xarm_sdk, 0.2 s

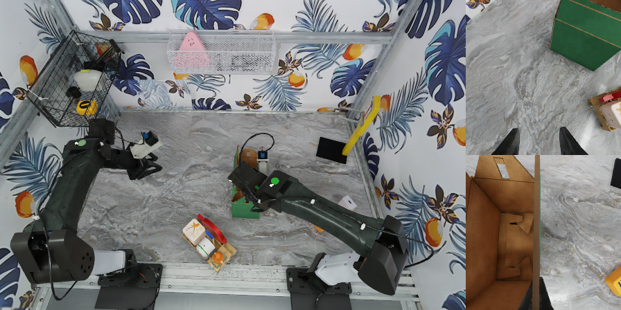R 249 -120 189, 59 -9 -81, -3 -100 9, 3. L 299 225 232, 34 -61 -72, -86 -50 2, 41. Camera -116 -43 903, 56 3 -83, 3 -100 -1
right.set_servo_cartesian([249.5, -120.1, 188.6, 173.5, -35.8, 2.3])
right.set_gripper_position(23)
left.set_servo_cartesian([298.6, 225.0, 231.9, 178.8, -44.2, -58.8])
left.set_gripper_position(375)

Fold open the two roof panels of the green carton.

right.set_servo_cartesian([250.5, -119.4, 183.7, 173.1, -34.2, 3.1])
right.set_gripper_position(0)
left.set_servo_cartesian([297.6, 222.1, 232.5, 178.4, -43.3, -58.3])
left.set_gripper_position(371)
